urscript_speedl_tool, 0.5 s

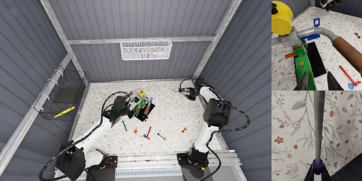R 452 818 604, -8 91 41, 33 -37 87, 13. L 3 693 411, 70 52 49, 55 5 -83, 34. Camera 898, -1 77 64, 100 1 0

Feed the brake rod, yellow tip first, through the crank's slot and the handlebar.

speedl(in_tool([0.095, 0.040, -0.018, -0.26, 0.32, -0.20]), a=5) # right
rq_move(255) # right
speedl(in_tool([-0.010, 0.000, 0.011, 0.00, -0.01, 0.06]), a=5) # left
rq_move(161) # left
